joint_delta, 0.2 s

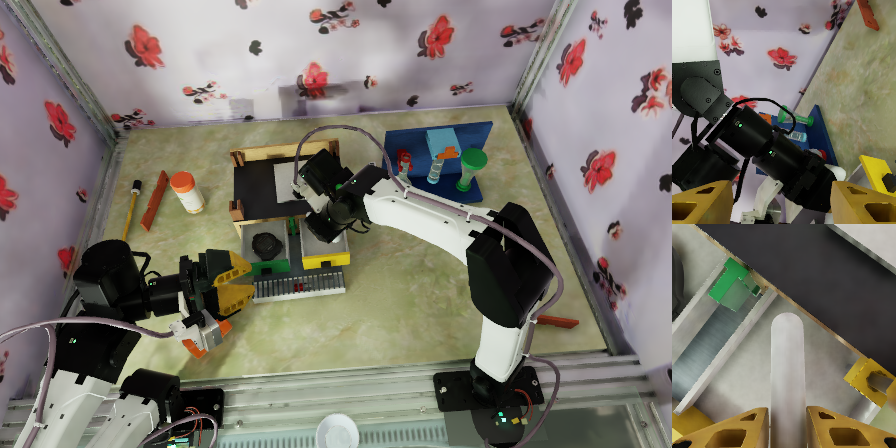R joints 43 105 83 -42 1 0, 326 -8 114, 32 28 -90, 67 -74 1, 15. L joints -16 32 33 -19 61 86, 143 113 270, 21 -97 -15, -37 6 -93, 43. Camera -117 -19 841, 52 -2 -85, -7 -100 -2

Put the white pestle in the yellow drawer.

R506503503507495497485 L500500500500500500501
